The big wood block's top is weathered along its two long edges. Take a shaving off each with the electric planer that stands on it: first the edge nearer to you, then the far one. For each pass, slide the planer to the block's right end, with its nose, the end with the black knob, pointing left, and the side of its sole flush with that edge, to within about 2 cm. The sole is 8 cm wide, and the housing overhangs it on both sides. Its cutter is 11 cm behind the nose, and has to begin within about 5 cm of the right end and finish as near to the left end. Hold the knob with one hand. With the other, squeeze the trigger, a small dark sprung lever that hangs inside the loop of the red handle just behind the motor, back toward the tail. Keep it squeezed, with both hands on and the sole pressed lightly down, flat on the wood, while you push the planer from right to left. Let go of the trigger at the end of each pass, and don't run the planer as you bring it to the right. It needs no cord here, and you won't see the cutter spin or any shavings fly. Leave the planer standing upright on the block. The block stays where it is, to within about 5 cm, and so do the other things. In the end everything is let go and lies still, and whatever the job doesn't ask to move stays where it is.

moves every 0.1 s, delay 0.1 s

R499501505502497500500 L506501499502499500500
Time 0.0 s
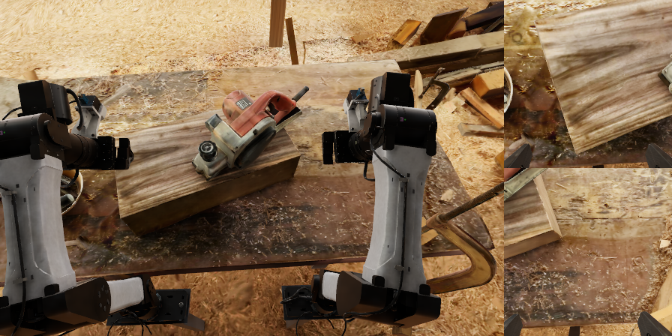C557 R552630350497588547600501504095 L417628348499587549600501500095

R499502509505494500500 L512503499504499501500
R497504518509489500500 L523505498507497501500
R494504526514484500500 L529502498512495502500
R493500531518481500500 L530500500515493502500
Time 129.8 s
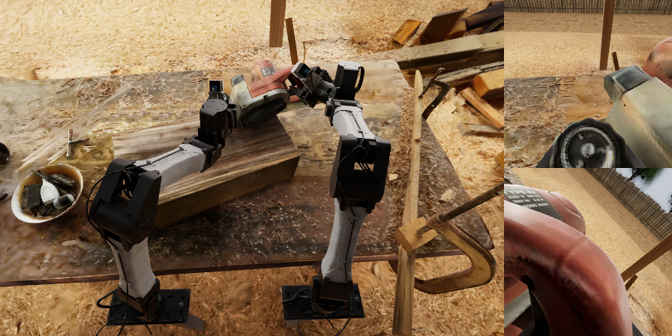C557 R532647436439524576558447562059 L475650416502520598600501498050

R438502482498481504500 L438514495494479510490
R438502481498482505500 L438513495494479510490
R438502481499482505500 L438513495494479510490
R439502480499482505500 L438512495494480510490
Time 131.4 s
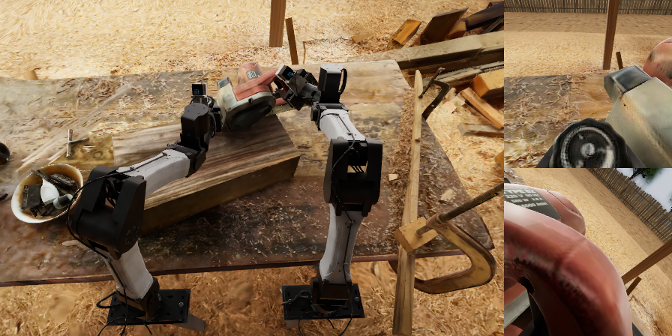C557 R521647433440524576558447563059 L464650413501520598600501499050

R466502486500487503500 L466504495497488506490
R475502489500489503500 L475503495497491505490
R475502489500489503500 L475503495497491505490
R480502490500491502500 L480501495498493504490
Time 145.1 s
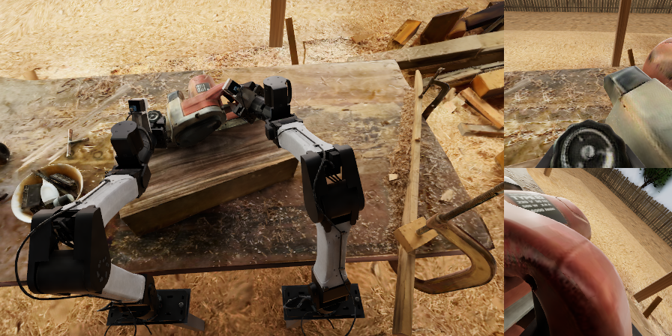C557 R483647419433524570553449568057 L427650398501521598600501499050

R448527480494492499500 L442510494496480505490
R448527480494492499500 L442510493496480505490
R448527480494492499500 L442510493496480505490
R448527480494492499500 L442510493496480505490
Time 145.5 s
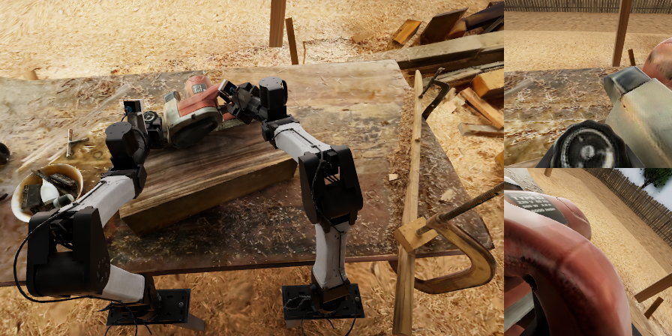C557 R480647418433524570553449568057 L424650397501521598600501499050

R448527480494492499500 L442510493496480505490
R448528480494492498500 L442509493496479505490
R448528480494492498500 L442509493496479505490
R448528480494492498500 L442509493496479505490
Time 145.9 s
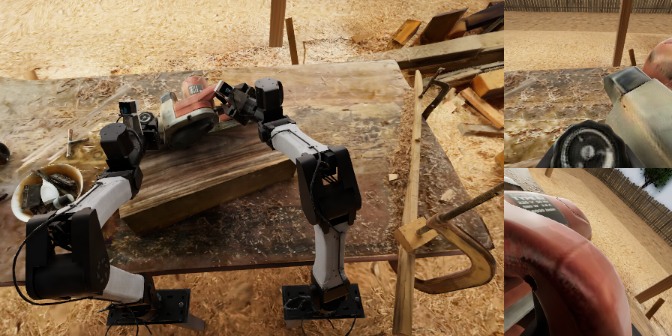C557 R477647417433524570553449568057 L421650396501521598600501499050

R448528480494492498500 L442510492496479505490
R448528480494492498500 L441510492496479505490
R447528480494492498500 L441510492496479505490
R447528480494492498500 L441510492496479505490
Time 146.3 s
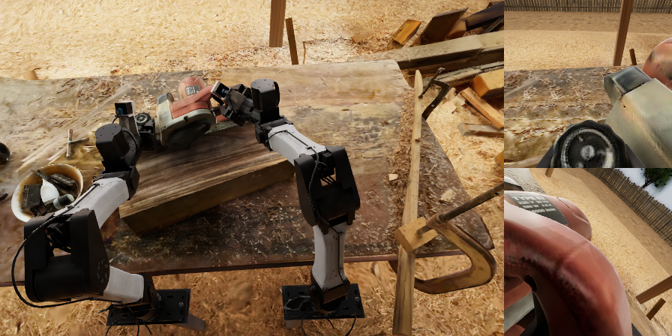C557 R475647416433524570553449568057 L419650396501521598600501499050

R447528480494492498500 L441509492496479505490
R447529480494492498500 L441510491496479505490
R447528480494492498500 L441509491496479505490
R447529480494492498500 L441509491496479505490
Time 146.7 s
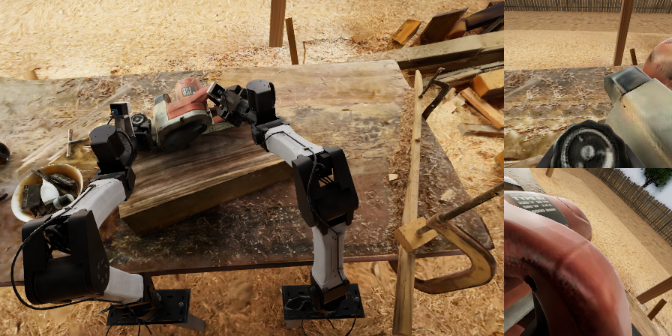C557 R473647415433525570553449568057 L417650395501521598600501499050

R447529480495492498500 L441509491496479505490
R448529480495492498500 L441509491496479505490
R448529480495492498500 L441509491496479505490
R448529480495492498500 L441509491496479505490
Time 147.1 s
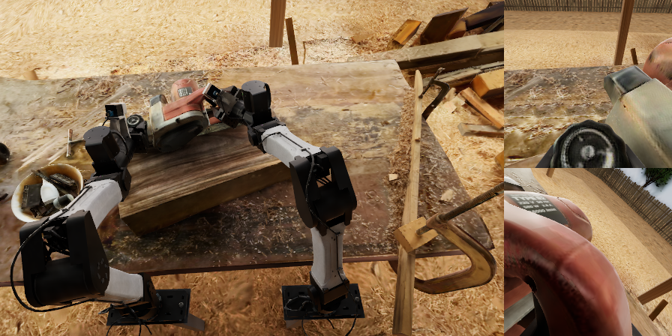C557 R470647414433525570553449568057 L414650394501521598600501499050

R448529480495492498500 L441509491496479505490
R448530480495492498500 L441508491497479505490
R448530480495492498500 L441508491497479505490
R448530480495492497500 L441508491497479505490
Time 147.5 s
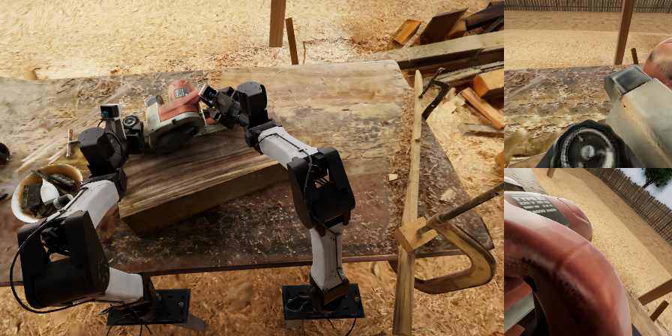C557 R467647413433525570553449568057 L411650393501521598600501498050

R448530480495493497500 L441508491496479505490
R447530480495493497500 L441508491496479505490
R460524487497495498500 L455507493497483504490
R470520492498496498500 L467505495498486503490
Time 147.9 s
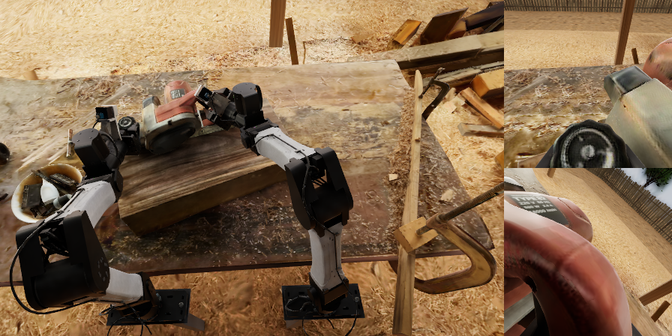C557 R465647412433525570552450569057 L409650392501521598600501498050

R477517496499497499500 L475504496498489502490
R477516496499497499500 L475505496498489502490
R481514498500498499500 L480504496498491502490
R485512500500499499500 L485503497499493501490
R488510501501499500500 L488503497499494501490
R490509503501500500500 L491503497499495501490
R492508504 L493503498499496501490
R494506505502501500500 L495502498499497500490
R496505506 L496501498
R499504508503502500500 L499501498499498500490
R498504508503502500500 L499501498
R498504508503502500500 L498501499
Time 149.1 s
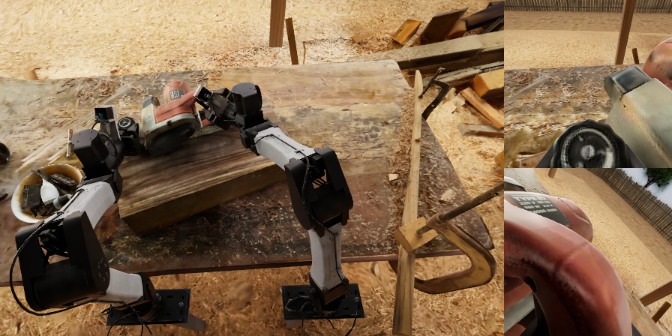C557 R465647412432525569552450569057 L409650392501521598600501499050

R498504508503503500500 L498501499
R499504508503503500500 L498501500
R498504508503503500500 L498501500
R498504508503503500500 L498501500
R499504508503503500500 L498501500
R498504508503503500500
R498504508503503500500
R498504508503503500500
R499504508503503500500
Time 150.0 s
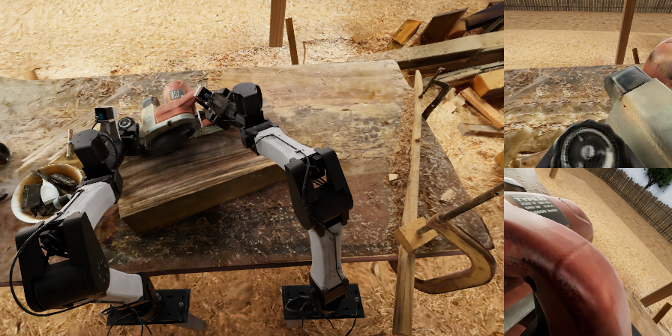C557 R465647412432525569552450569057 L409650392501521598600501499050

R499503508503503500500
R499504507502504500500
R499504507502504500500
R499504507502504499500
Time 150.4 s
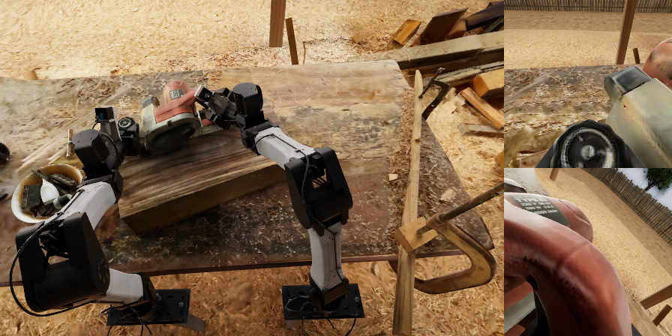C557 R464647412431524568551449569057 L409650392500521598600501499050

R499504506501504499500
R500504506501504499500
R500504506501505499500
R499504506501504499500
R500504506501505499500
R500504506501504499500
R500504506501505499500
R500504506501505499500
R500504506501504499500
R488510499499502498500 L485502498500494502490
R475517492497500498500 L471505497499489503490
R467522488496498497500 L461506496498484504490
R465526486494498496500 L461508496498484504490
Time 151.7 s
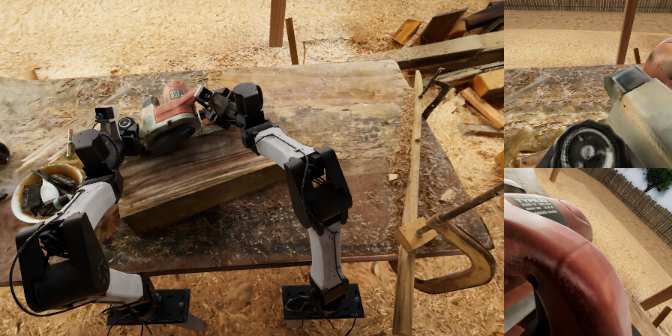C557 R464647412431523569552449569057 L409650392500521598600501500050

R465531484493496496500 L460508495497483504490
R500500500500500500500 L500500500500500500490
R500500500
hold
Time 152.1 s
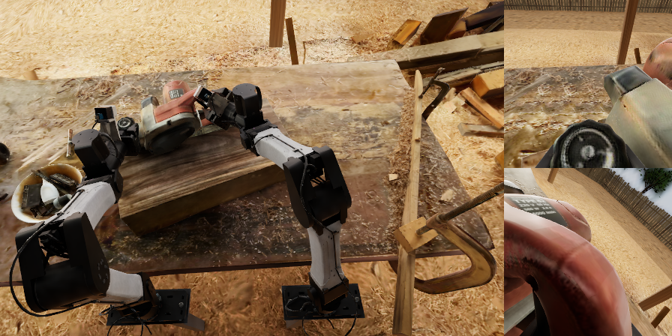C557 R464647413431522569552449568057 L408650392500521598600501500050

R498501499 L496499500
R486508493498498499500 L482502498500493502490
R474515488496497497500 L468504497499488504490
R464520484495496496500 L459506496499484505490
R463524482494496496500 L457507495498483505490
R462529481492495495500 L455507495498482505490
R462528479492493495500 L454507495498482505490
R462528477492492495500 L453508495498481505490
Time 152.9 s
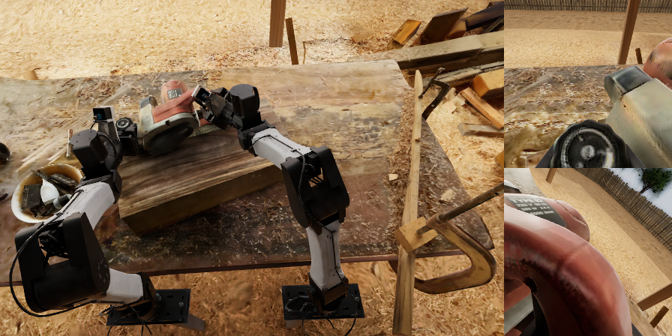C557 R462647413432521570553448567058 L407650391499521598600501501050

R461528476492492495500 L452508494498481505490
R460528475492492495500 L451508494498481505490
R458528474492492495500 L449507493498481505490
R457528473491492495500 L448507493498481505490
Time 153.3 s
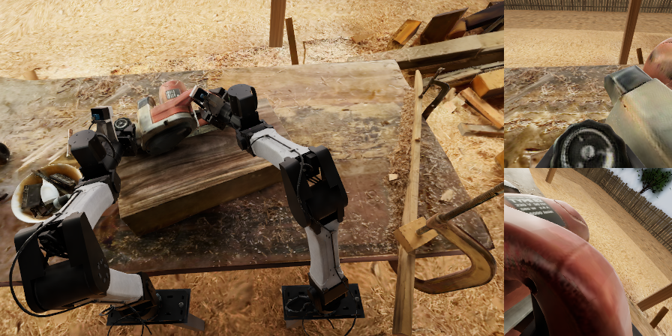C557 R461647413432521570553448567058 L406650391498521598600501502050

R457528472491492495500 L448507492498481505490
R458528472491491495500 L448507492498482505490
R458529471491491495500 L448507492498482505490
R457528471491491495500 L448507492498482505490
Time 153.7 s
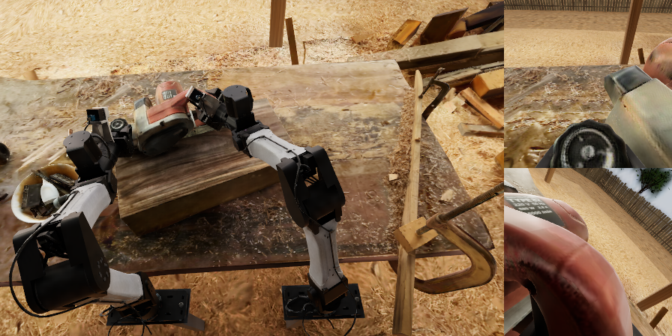C557 R458647413433521571554448566058 L403650390498521598600501502050

R457529471491491495500 L448507492498482505490
R458528471491491495500 L448507492498482505490
R458528471491491495500 L448507492498482505490
R458528470491491495500 L448507492498482505490
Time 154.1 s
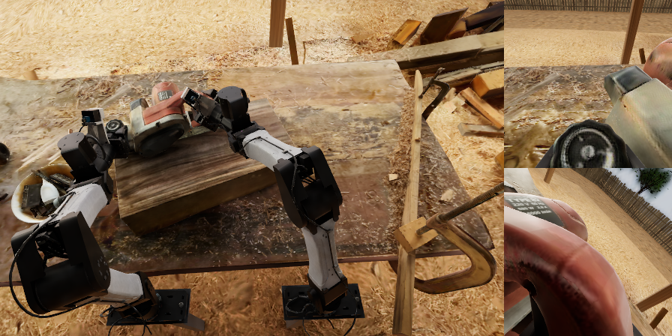C557 R456647412433520571554447566058 L401650389497521598600501502050

R458529470491490495500 L448506492498482505490
R459529470491490495500 L448506492498482505490
R459529470490490495500 L448506492498482505490
R458529469490490495500 L448506492498482505490
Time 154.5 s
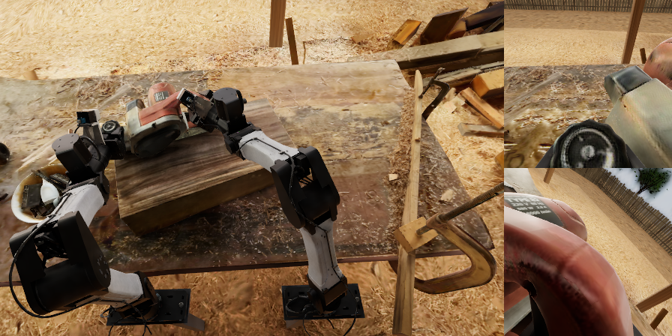C557 R453647411433520571554447566058 L398650388497522598600501503050

R458529469490490495500 L447506492498482505490
R459529469490490495500 L447506492498482505490
R459529469490490495500 L447506492498482505490
R459529469491490495500 L447506492499482505490
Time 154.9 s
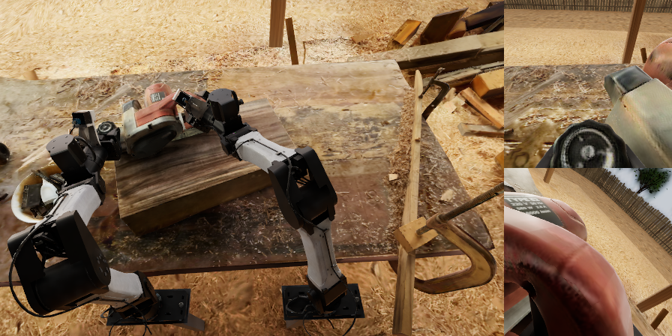C557 R451647410433520572554447565058 L395650387497522598600501503050

R459529469491490495500 L447506491499482505490
R458529468491490495500 L447506491498482505490
R458529468490490495500 L447505491498482505490
R459529468490490495500 L447505491498482505490
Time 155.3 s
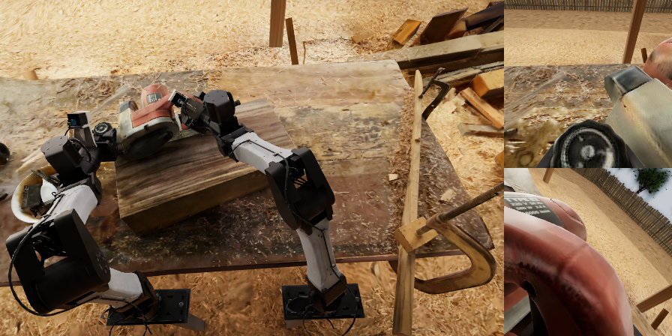C557 R448647409434520572554447565058 L393650387497522598600501502050

R459529468490489495500 L447505491499482505490
R459530468490489495500 L447505491499482506490
R459529468491489495500 L447505491499482506490
R459529468491489495500 L447505491499482505490
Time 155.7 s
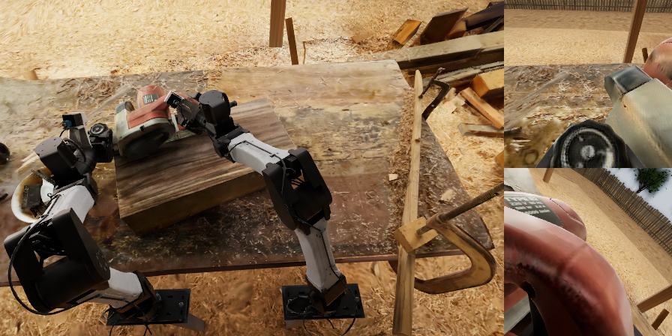C557 R445647409434520572554447565058 L390650386497522598600501503050

R459529467491489495500 L447505491499482505490
R459530467490489495500 L446505490499482506490
R458530467490489494500 L446505490498482505490
R458530467490489494500 L446505490498482505490
